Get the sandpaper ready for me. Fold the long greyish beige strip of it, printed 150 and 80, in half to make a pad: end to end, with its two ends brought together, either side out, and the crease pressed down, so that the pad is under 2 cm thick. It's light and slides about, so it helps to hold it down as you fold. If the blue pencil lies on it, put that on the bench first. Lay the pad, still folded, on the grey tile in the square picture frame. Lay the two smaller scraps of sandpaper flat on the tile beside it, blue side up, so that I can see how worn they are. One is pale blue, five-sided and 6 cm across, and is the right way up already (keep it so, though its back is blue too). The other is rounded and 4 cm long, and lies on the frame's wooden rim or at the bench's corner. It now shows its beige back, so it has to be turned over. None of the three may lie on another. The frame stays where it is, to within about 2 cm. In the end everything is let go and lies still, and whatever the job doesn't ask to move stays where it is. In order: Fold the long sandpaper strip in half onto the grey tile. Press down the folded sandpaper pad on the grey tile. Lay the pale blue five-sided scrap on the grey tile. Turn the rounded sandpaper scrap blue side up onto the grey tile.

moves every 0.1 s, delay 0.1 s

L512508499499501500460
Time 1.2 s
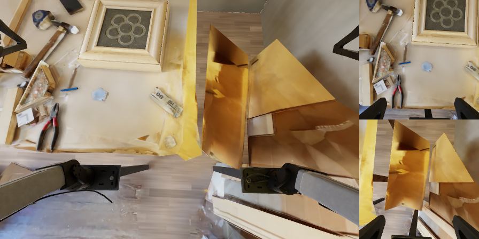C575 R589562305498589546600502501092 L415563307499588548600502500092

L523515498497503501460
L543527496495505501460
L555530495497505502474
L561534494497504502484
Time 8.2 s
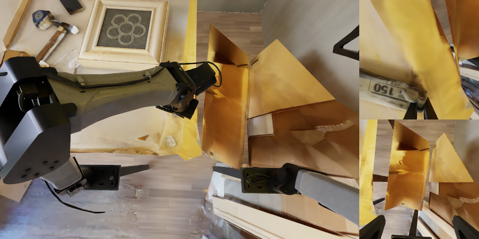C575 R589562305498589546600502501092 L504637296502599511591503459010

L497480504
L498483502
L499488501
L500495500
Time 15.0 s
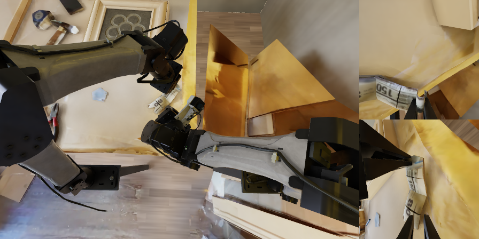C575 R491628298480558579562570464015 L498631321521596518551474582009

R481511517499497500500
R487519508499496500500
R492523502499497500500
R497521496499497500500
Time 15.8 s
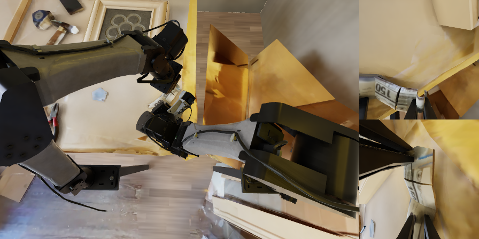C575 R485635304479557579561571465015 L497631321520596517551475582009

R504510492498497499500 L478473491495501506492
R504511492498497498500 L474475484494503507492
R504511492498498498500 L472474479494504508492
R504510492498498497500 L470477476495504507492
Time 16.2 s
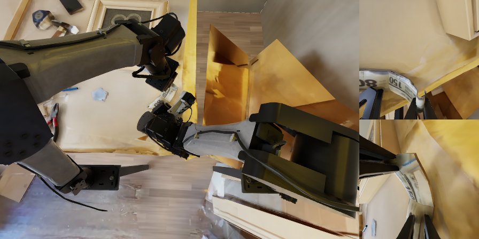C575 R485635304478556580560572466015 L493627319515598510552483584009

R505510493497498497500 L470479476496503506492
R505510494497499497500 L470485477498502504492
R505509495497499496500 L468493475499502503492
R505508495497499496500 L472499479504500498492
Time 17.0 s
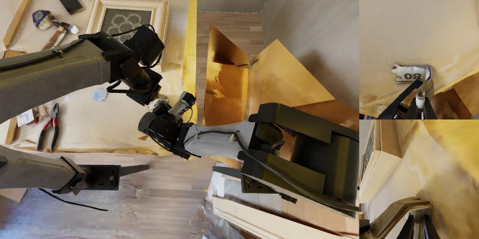C575 R485635304477556580560572466015 L481625305519598511553481583009

R515478471498499497500 L499494511521495483492
R521476470498500502500 L501492513522494482492
R521469477499503509500 L502491513522494482492
R512469490498504514500 L502490511523494482492
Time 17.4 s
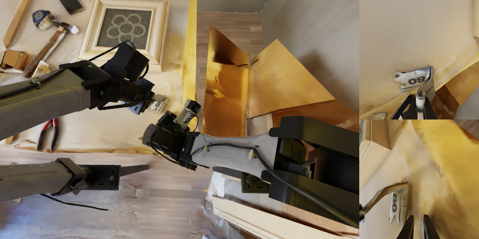C575 R494635292479564574569564465015 L479626304531592525546462581009

R500470500497504518500 L502488512523494482492
R491471506496504521500 L502486512523495482492
R490473508495503522500 L503484512522495482492
R490472511495504523500 L500486508521496485492
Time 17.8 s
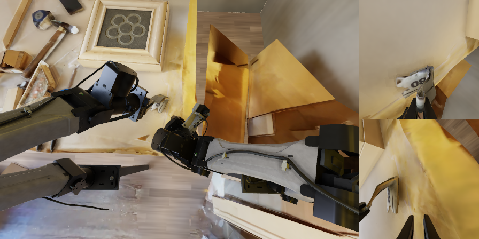C575 R497635289475568569565565460015 L478627303540584537538448577009

R488469513495504525500 L496487504521496489492
R484467513495504526500 L494490500519497492492
R482465513496503527500 L493492499518497495492
R481465514497503527500 L496496499514498499492
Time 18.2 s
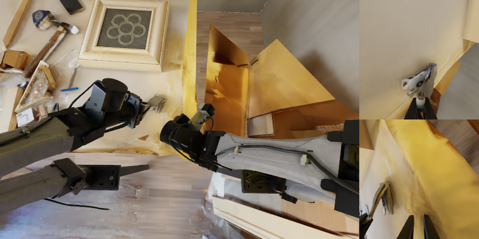C575 R499635289469573560557565450015 L474630300543577547533438571009

R481464514498503526500 L497500499511499502492
R480464515501503523500 L498501502507499504492
R479463515503504520500 L498504503503500506492
R479463515505504518500 L498508502500500508492
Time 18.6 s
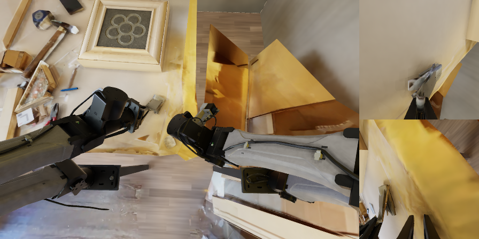C575 R500635289463575554551566444015 L473633298540578548535438570009

R481463516507504516500 L499508502498501509492
R482463517507504516500 L500501503501501507492
R482463518508504516500 L498501502502501505492
R483466516507504514500 L496501500502501504492
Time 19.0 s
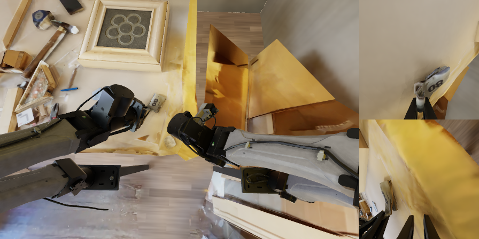C575 R498634289460574555548567444015 L474635299537581545538443573009

R487476512506503510500 L497501499502501504492
R491485509504502506500 L497501499502501504492
R493489507503502504500 L497501499503501504492
R495492506503502502500 L497501499502501503492
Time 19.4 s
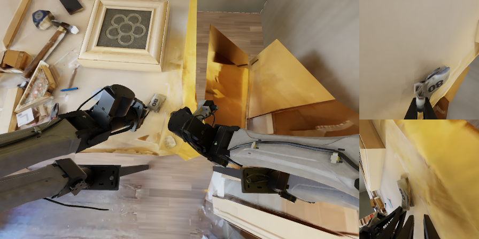C575 R495628291455568558540574446015 L474635299535582546539443572009

R497494504 L497501499
R500498502 L497501499
L498501499
L498501499
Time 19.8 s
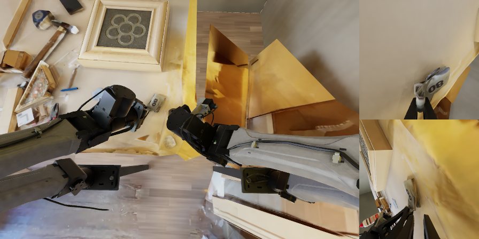C575 R495626293455566560538576447015 L473635299535582546541443571009

R500502499 L498501499
R500502498 L498501499
R500502498 L498501499
R500501499 L498501499
R500502499 L498501499
L498501499
R500502498
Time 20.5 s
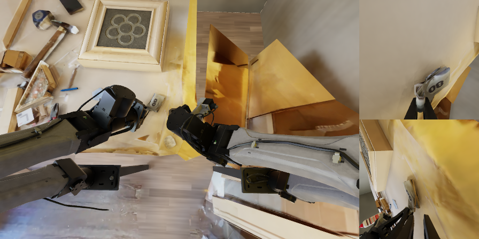C575 R495626293455565561538576447015 L473635299534582546541443571009

hold
hold
hold
hold
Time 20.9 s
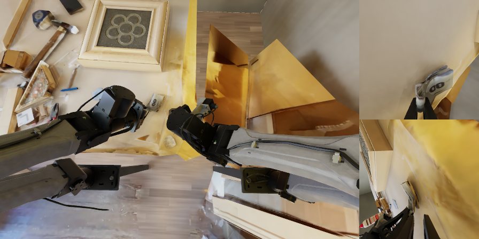C575 R495626293455565561538576447015 L473635298534582546541443571009

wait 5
R495501508499494500500
R488501515499488500500
R480501522499481500500 L501500500502500503492
R474502525500476500500 L502501499503500506492
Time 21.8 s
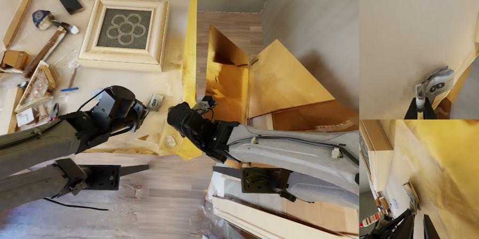C575 R494626296453566559540575447015 L473635298534582546541443571009

R470501523501471500500 L501501500504499509492
R467499521501469501500 L501501501504499511492
R469505517501471502500 L501501503504498511492
R472512512501474502500 L502499504504498511492
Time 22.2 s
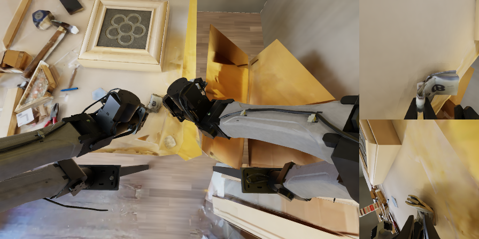C575 R486626308442567547550575457015 L473635297527582550547443568009

R481523502500480501500 L502499504503498508492
R486526498500486501500 L501499504501498505492
R487523492500488503500 L502500504500498502492
R488521488500489503500 L501500503
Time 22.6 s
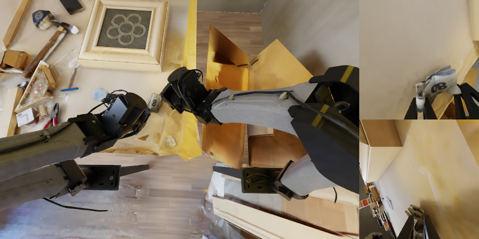C575 R485633312440568543555574461015 L473635298523582553550444566009

R488515485499489503500 L502500502
R489510484498490504500 L503500501
R490507483498490504500 L503500501
R490507483497490504500 L503500501
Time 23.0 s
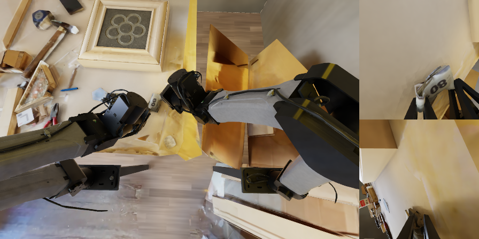C575 R485635313440567543556574462015 L473635298521583552551445566009

R491496482497490504500 L503500501
R492485482497490504500 L503500501
R498472480497491504500 L503500501
R503460477497491504500 L503500501
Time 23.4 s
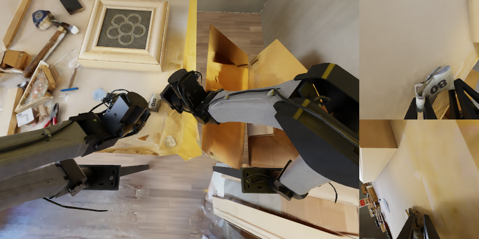C575 R485634313440567543556574463015 L473635298521583552551445567009

R521456470497491503500 L502489502
R539462465497493501500 L501478502
R557473466496495497500 L498465505500498499492
R566478472495497495500 L496455509501497497492
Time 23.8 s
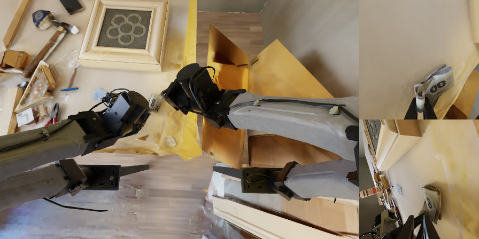C575 R492618304433563539554578467015 L472633297518585550552449568009

R572475481494497493500 L492450519502495496492
R576473483493497491500 L486451525502494497492
R576475484492496490500 L486460522501495497492
R575479481490494489500 L490465517501498497492
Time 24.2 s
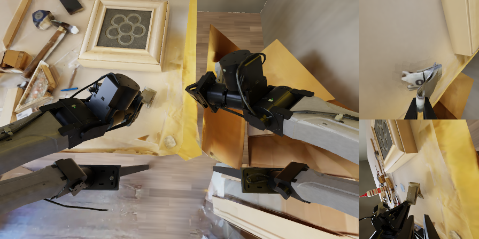C575 R515605305437565542554576464015 L467621304513584552546448572009

R563480481490493490500 L498474510501500497492
R553478481491492492500 L503480506502502496492
R539483479492491494500 L507483505503503495492
R530488478492492495500 L507484505504502495492
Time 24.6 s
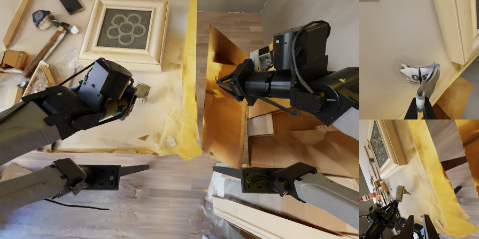C575 R534598306443572539560569460015 L464619305511586550546451574009

R516493479493492497500 L508483507505502494492
R507495481495494499500 L508483508505502494492
R502495485497495501500 L508484508505502494492
R501495489498496501500 L507487507504501495492
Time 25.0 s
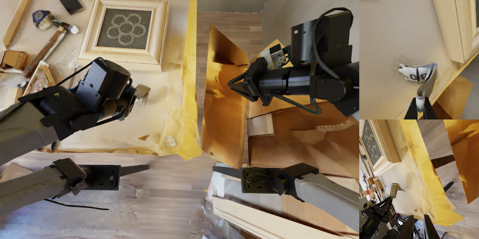C575 R538597303444576533564565460015 L465617305513585551545449573009

R501494491499497501500 L506492506503501497492
R501493492 L505495505503500498492
R501493494 L503497504
R501494497 L502498503
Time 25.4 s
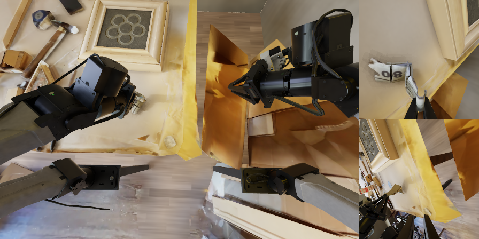C575 R538596301443576531565565460015 L466615306516584552545447572009

R500498499 L501499502
hold
hold
hold
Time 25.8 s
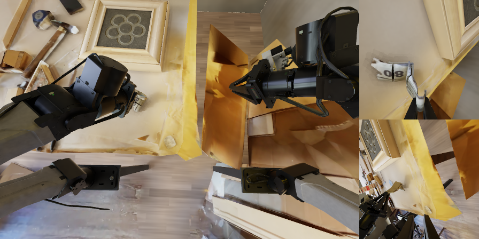C575 R538595300442576530565565461015 L467614307516583553544445571009

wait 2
L498495508499498499492
L496488517499497497492
L494477531499495495492
L494474537498495494492
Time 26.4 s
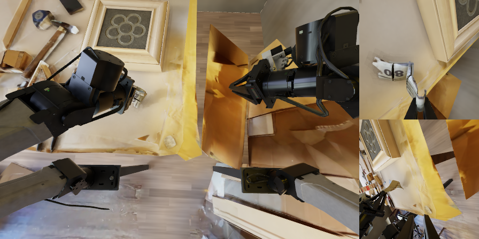C575 R538595300442576530565565461015 L466610311517581556540442571009

L494476539495496494492
L494478538493496494492
L494484540492497494492
L494489541492497494492
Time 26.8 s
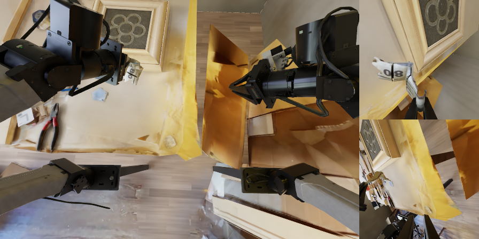C575 R538595300442576530565565461015 L463595330518577562526436572009

L494499543492498494492
L494505545493498494492
L494510548493499494492
L495512550494499493492
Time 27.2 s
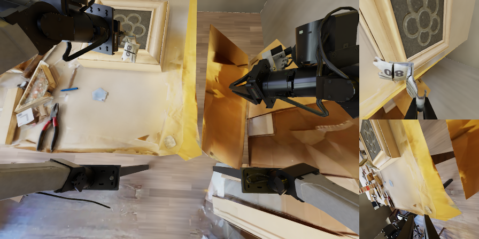C575 R538595300442576530565565461015 L460592345519576562518435574009

L495512552495499493492
L495512552495499493492
L496513552496499492492
L496514551495498492492
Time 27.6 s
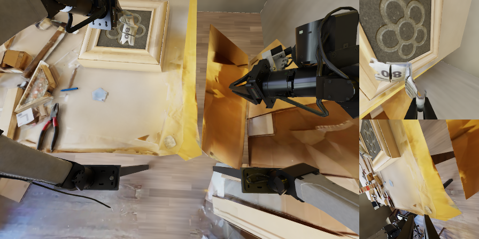C575 R538596300442576530565565461015 L456591365520574564511433574009

L498522545495498493492
L500528541494499493492
L502537532494500494492
L503540528494500495492
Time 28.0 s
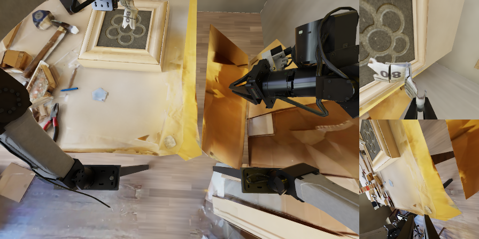C575 R538596300442576530565565461015 L455593383522571566505431572009

L503542522495500496492
L504539522497500496492
L503535518498501496492
L503532515499501496492
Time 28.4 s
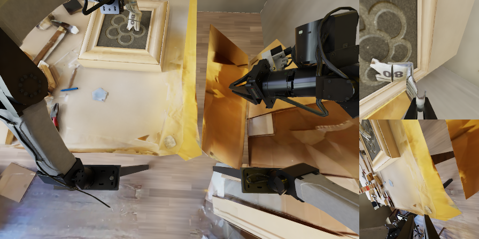C575 R538596300442576530565565461015 L455602388522574564504434575009

L502524511500501496492
L502517508500501497492
L502516505499501497492
L501519502497501497492
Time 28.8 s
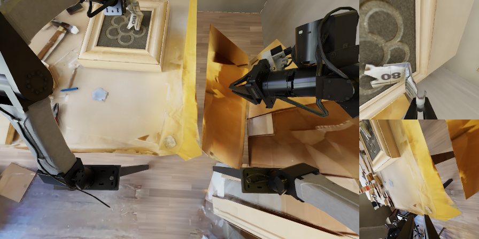C575 R538596301442576530565565461015 L456605391523572566504432573009

L501520502497501497492
L501520501496501497492
L500519500496500498492
L500515499497500499492
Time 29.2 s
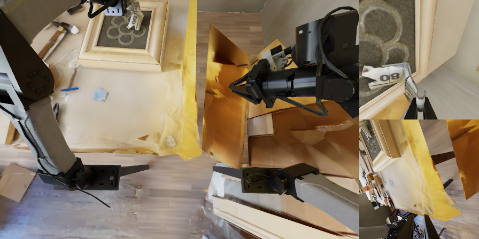C575 R538596301442576530565565461015 L456606391525572565503432574009

L501507499
L501502499
L500502499
L500503498
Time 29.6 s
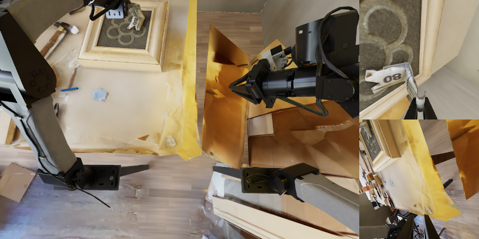C575 R538596301442576530565565461015 L456609392525572564502433575009

L500502498
hold
hold
L500498500
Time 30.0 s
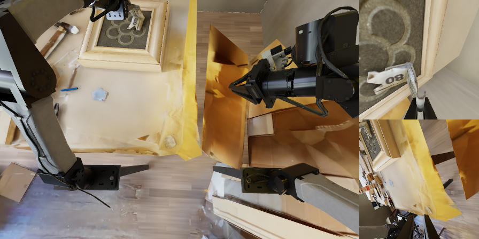C575 R538596301442576530565565461015 L456610391525573563502434575009

hold
hold
L500498500
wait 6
L499501492502502500492
L498504485505504501492
L496506479506506503492
L496503478507508505492
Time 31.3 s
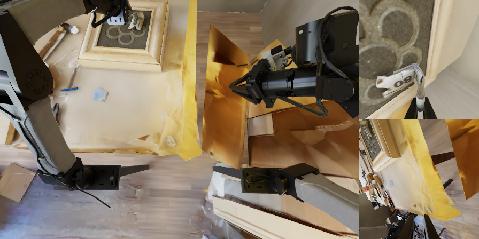C575 R538596301442576530565565461015 L455617386525575562504436576009

L497494487508509507492
L497492491506509509492
L497490496504508510492
L498491497502507511492
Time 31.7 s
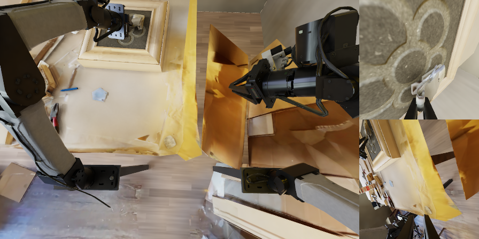C575 R538596301442576530565565461015 L454622381526576560513436576009

L498494496499506511492
L497498495497505512492
L497496497497504510492
L498497497498503508492
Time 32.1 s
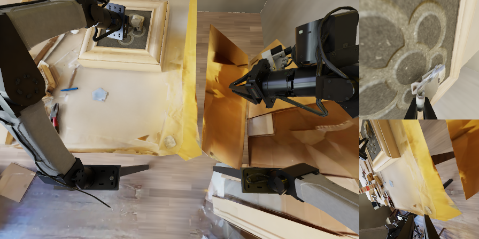C575 R538596301442576530565565461015 L453621381523578559521437575009

L500500497498502506492
L500502496498501504492
L501501497498501504492
L502501497498501504492
